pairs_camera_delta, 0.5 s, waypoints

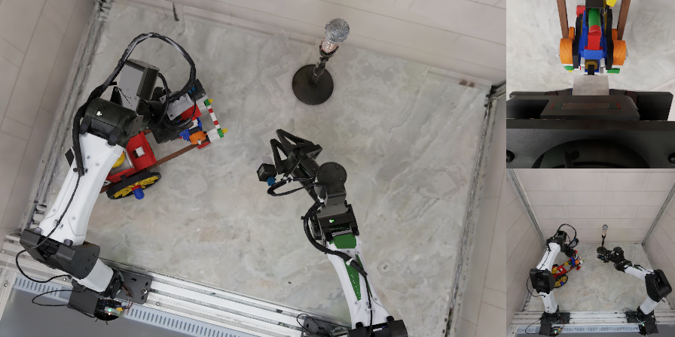R 57 -68 939, -57 -72 39, -38 65 66, 29. L -156 -117 934, 45 -9 89, -46 -88 14, 44. Camera 1139, 0 -13 -99

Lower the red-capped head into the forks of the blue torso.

R: position x=+0 y=+0 z=+0 rotation rx=-0.1 ry=+0.1 rz=+0.0 grip=-1 | L: position x=+2 y=+0 z=+14 rotation rx=+0.3 ry=+0.3 rz=-0.1 grip=-12
